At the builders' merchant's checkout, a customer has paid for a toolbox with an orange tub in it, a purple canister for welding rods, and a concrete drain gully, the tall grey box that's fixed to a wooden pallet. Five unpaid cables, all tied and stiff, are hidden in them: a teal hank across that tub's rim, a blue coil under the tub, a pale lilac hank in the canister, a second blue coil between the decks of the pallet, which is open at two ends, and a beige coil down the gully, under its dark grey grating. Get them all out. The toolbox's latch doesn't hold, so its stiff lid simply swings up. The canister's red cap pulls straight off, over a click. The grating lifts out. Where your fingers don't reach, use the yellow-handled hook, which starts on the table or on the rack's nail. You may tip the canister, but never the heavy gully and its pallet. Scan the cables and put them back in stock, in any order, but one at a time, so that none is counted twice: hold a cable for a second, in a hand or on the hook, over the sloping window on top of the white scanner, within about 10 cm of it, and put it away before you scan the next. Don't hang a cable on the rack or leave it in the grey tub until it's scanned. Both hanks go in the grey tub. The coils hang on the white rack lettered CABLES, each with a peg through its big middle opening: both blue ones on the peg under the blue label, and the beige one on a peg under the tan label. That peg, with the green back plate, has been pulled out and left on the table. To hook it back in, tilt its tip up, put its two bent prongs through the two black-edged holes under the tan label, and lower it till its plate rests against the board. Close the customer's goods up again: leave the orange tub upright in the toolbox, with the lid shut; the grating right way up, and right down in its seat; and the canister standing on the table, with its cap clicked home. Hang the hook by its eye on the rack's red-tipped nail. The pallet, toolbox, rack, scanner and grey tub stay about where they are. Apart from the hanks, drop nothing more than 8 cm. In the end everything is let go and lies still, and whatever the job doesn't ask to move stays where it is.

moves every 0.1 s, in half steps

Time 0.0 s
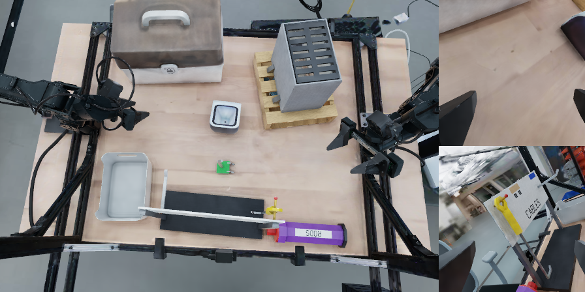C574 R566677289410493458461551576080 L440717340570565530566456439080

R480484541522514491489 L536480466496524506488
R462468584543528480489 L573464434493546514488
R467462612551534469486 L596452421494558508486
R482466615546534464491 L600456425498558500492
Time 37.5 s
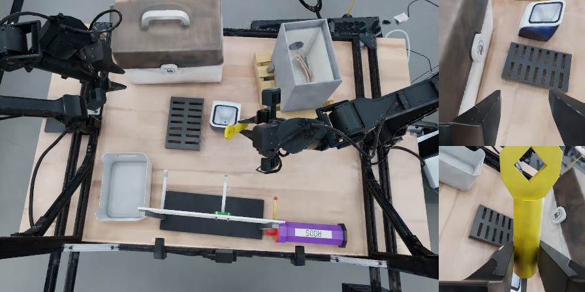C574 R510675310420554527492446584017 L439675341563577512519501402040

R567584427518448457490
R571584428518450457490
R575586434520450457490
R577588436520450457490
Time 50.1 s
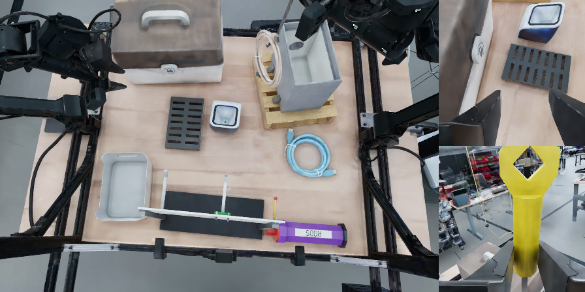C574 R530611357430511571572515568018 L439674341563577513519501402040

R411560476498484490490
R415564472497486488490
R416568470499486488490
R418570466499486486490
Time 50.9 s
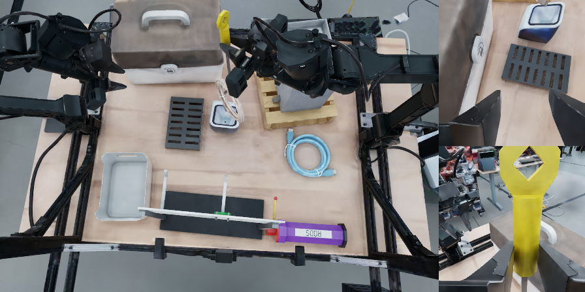C574 R500638344421525557559505580018 L439674341563577513519501402040

R484568491
R498540500
R500512500
hold
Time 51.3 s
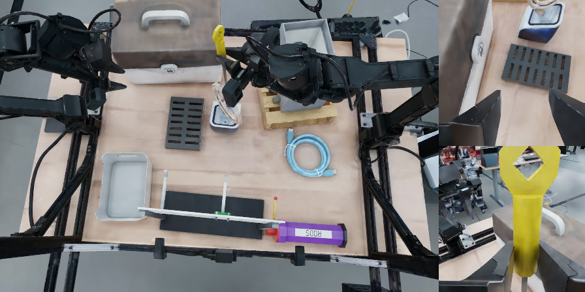C574 R498647343420526555558505582018 L439674341563577513519501402040

hold
hold
hold
hold
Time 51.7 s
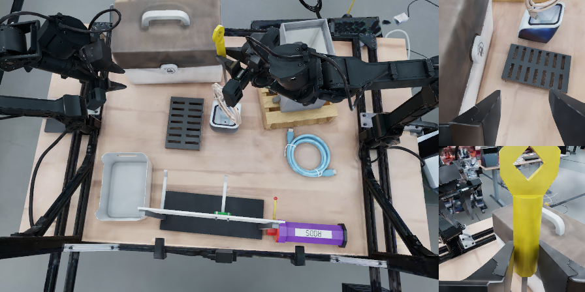C574 R498647343420526555558505582018 L439674341563577513519501402040

hold
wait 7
R507470474502494500490
R511440447504486504490
R512440421506480506490
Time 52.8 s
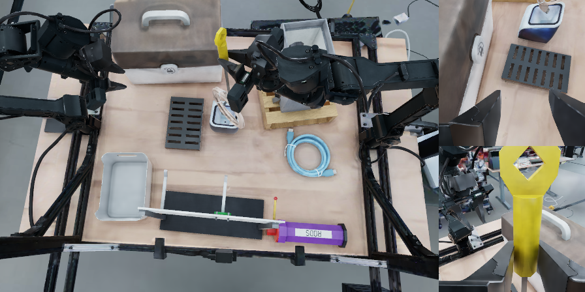C574 R499639336417523550553504585018 L439674341563577513519501402040

R512456409506478506490
R509472399504474504490
R507476400502474506490
R509482399502474506490
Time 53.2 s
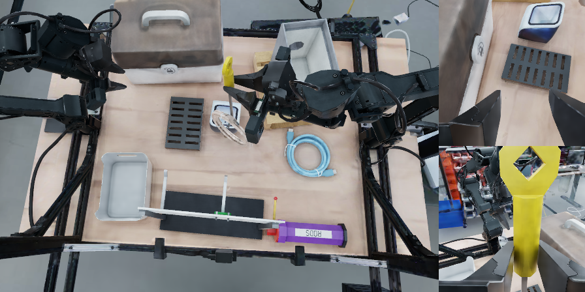C574 R501633316409519536537503593018 L439674341563577513519501402040

R509486397502474504490
R511488397500472504490
R513490397500470506490
R510492409500476506490
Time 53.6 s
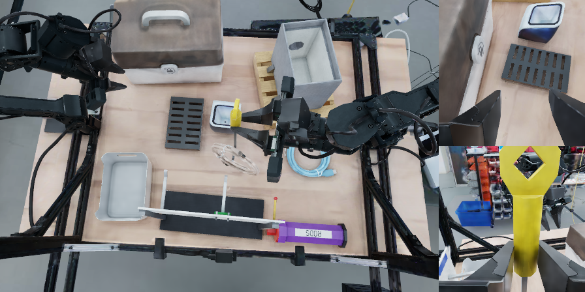C574 R503631298403516520521503598018 L439674341563577513519501402040

R506492424500482506490
R499496442500492502490
R496498456
R496500458
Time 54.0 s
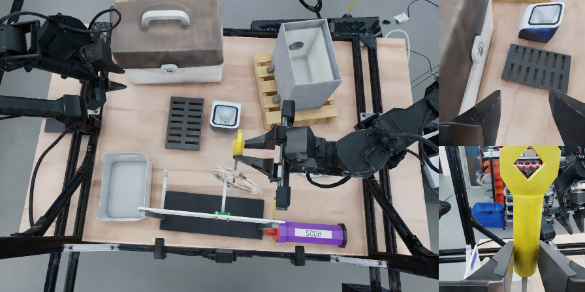C574 R503630283402513512513503599018 L439674341563577513519501402040

R496500458
R494500460
R496496460
R496510464
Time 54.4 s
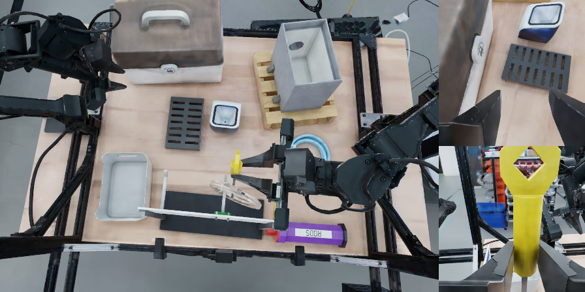C574 R502630275402513512513503599018 L439674341563577513519501402040

R497518470
R497536484
R498548494
R498554500
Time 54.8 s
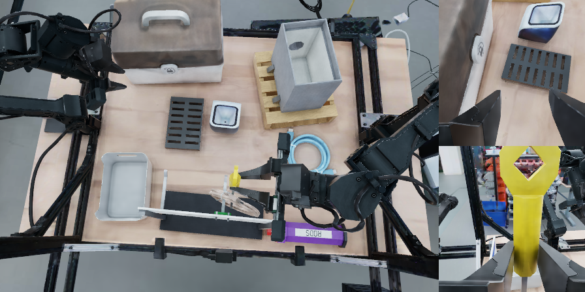C574 R502637272402514512512503599018 L439674341563577513519501402040

R498552500
R501542514
R503538530
R506524550
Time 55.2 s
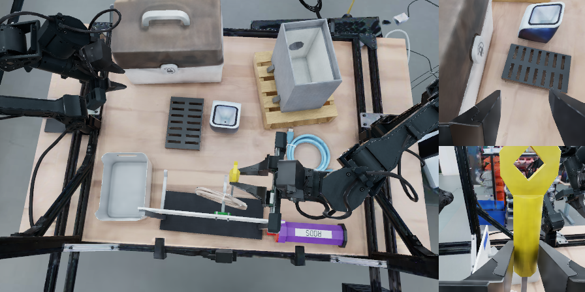C574 R502645276402513513513503599018 L439674341563577513519501402040

R507510562
R507506570
R509506568
R506506540
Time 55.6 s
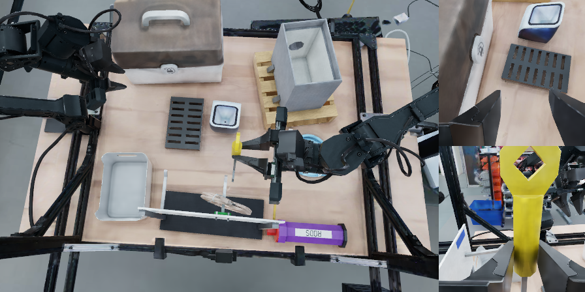C574 R503646289402513513513504599018 L439674341563577513519501402040

R503504512
hold
hold
hold
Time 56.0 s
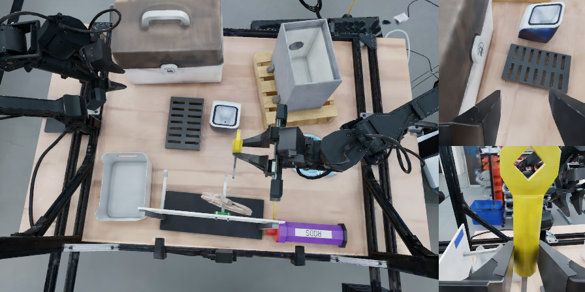C574 R503646290402513512513504599018 L439674341563577513519501402040

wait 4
R504512492506474496490
R505526482512448491490
R511536477512434491490
R515540477512434491490
